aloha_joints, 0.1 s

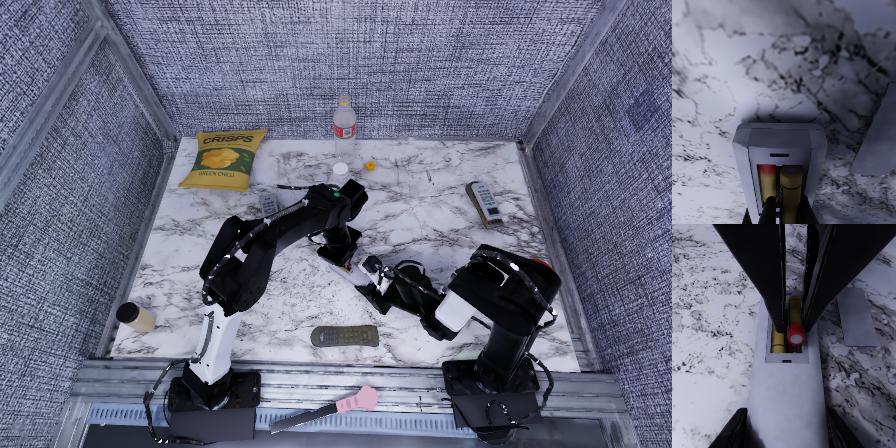R joints 45 104 13 60 -5 -2, 241 -50 14, 56 66 -51, 76 -65 0, 44. L joints -42 126 97 -60 13 -91, 287 -5 39, -15 -18 -97, 76 -65 0, 9. Camera -100 20 882, 51 0 -86, -5 -100 -3
[-0.731, 2.197, 1.695, -1.046, 0.234, -1.593, 0.10, 0.777, 1.818, 0.234, 1.049, -0.081, -0.032, 0.48]

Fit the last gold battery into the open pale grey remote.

[-0.722, 2.205, 1.682, -1.030, 0.238, -1.573, 0.00, 0.777, 1.818, 0.234, 1.049, -0.081, -0.032, 0.22]
